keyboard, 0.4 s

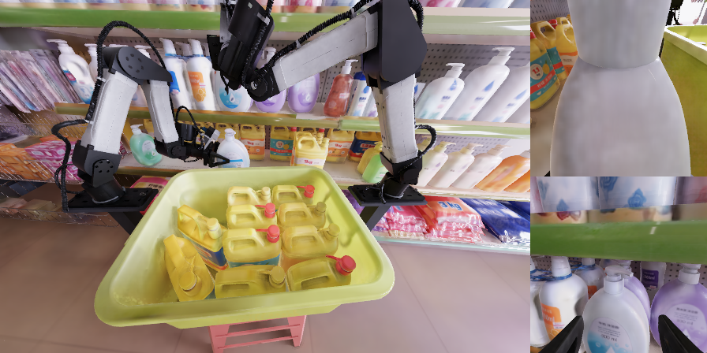R -96 -25 562, -15 -16 97, 99 0 16, 66. L -151 325 555, 98 20 2, 1 2 -100, 62. Camera 495, 1 61 79, 100 -2 0

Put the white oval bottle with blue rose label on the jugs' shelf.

R> a5 f2 w12 e1 x1 L> a1 f3 x41
